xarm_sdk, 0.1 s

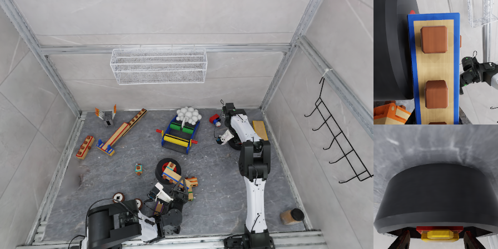R 501 -367 51, 12 -49 -86, 97 23 1, 57. L 243 -37 108, 97 -22 -5, -2 -31 95, 31. Camera -67 -30 912, 61 -4 -79, -5 -100 2
right.set_servo_cartesian([500.9, -366.6, 51.4, 179.3, 30.2, 102.7])
right.set_gripper_position(533)
left.set_servo_cartesian([242.6, -36.9, 108.1, 93.1, -17.8, 76.2])
left.set_gripper_position(295)

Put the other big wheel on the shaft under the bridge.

right.set_servo_cartesian([500.1, -365.7, 45.0, 179.9, 29.8, 103.0])
right.set_gripper_position(544)
left.set_gripper_position(0)
